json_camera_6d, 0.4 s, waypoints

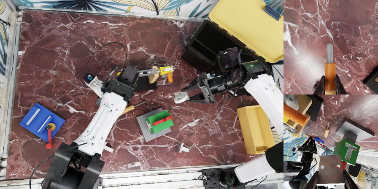R 167 2 751, -86 31 41, 45 84 30, 40. L -142 12 791, -41 2 91, 60 -74 29, 16. Camera 857, 17 -24 -96
{"right": {"position": [0.167, 0.002, 0.751], "rotation": [0.251, -0.438, 0.863, 0.448, 0.843, 0.297], "gripper": 0.040}, "left": {"position": [-0.142, 0.012, 0.791], "rotation": [-0.684, -0.668, -0.293, 0.603, -0.744, 0.288], "gripper": 0.016}}

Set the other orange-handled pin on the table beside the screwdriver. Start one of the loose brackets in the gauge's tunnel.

{"right": {"position": [0.129, -0.035, 0.728], "rotation": [0.124, -0.292, 0.948, 0.187, 0.945, 0.267], "gripper": 0.000}, "left": {"position": [-0.145, 0.023, 0.831], "rotation": [-0.655, -0.687, -0.315, 0.624, -0.727, 0.287], "gripper": 0.000}}
